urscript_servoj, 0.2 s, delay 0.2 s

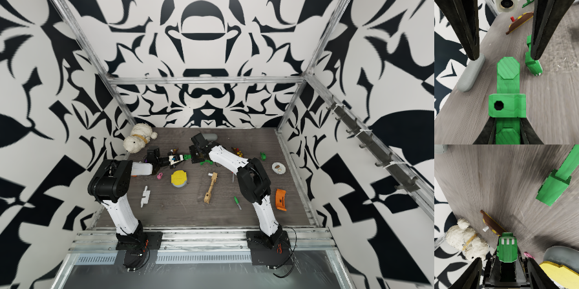R joints 41 124 102 -29 -8 113, 416 86 114, 37 52 -77, -82 -20 -54, 51. L joints -3 114 52 30 54 63, 428 148 65, 44 -82 -35, -82 -22 -53, 22. Camera -54 -57 801, 63 -1 -78, -1 -100 1
servoj([0.7070, 2.1614, 1.7841, -0.5110, -0.1395, 1.9656]) # right
rq_move(112) # right
servoj([-0.0534, 1.9896, 0.9075, 0.5219, 0.9417, 1.1024]) # left
rq_move(195) # left

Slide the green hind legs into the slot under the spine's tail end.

servoj([0.7112, 2.2166, 1.8153, -0.4908, -0.1326, 1.9599]) # right
rq_move(109) # right
servoj([-0.0534, 1.9896, 0.9067, 0.5219, 0.9397, 1.1024]) # left
rq_move(255) # left
